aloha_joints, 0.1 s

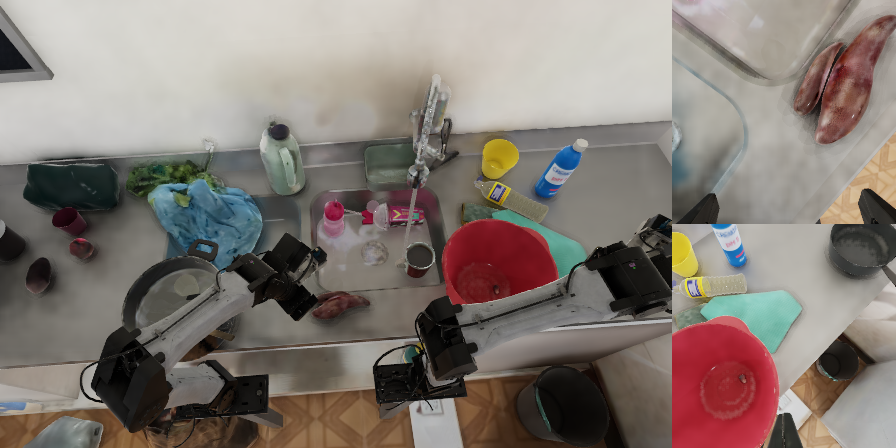R joints -82 80 102 -77 -24 -30, 110 -530 348, 47 -46 -76, -70 -71 0, 0. L joints -42 75 53 -51 1 10, 202 42 118, 21 -22 -95, -79 -61 -3, 87. Camera -129 -40 988, 51 -2 -86, -7 -100 -2
[-0.736, 1.313, 0.933, -0.887, 0.020, 0.169, 0.92, -1.435, 1.403, 1.775, -1.345, -0.412, -0.529, 0.00]

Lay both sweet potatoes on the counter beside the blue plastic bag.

[-0.768, 1.365, 0.949, -0.856, 0.089, 0.286, 0.93, -1.435, 1.403, 1.775, -1.345, -0.412, -0.529, 0.00]
